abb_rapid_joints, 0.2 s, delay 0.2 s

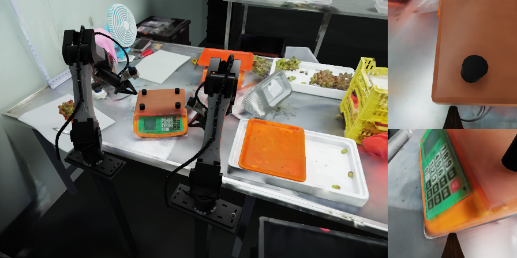R joints 12 140 89 -45 -54 -97, 364 10 43, -24 78 -58, 96 28 -2, 0. L joints 33 134 94 -51 47 97, 423 341 85, 39 -62 -68, -88 -48 -7, 0. Camera -364 -346 731, 68 32 -66, 42 -91 0
T_ROB_R: MoveAbsJ [12.4,140.2,88.9,-45.3,-54.3,-96.8], vmax, fine, tool0;
T_ROB_R: g_MoveTo 0.0;
T_ROB_L: MoveAbsJ [33.4,134.4,93.9,-50.9,47.1,97.0], vmax, fine, tool0;
T_ROB_L: g_MoveTo 0.0;

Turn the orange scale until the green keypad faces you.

T_ROB_R: MoveAbsJ [15.3,137.4,84.4,-45.1,-54.0,-96.4], vmax, fine, tool0;
T_ROB_L: MoveAbsJ [30.0,139.1,97.5,-52.6,52.6,96.7], vmax, fine, tool0;
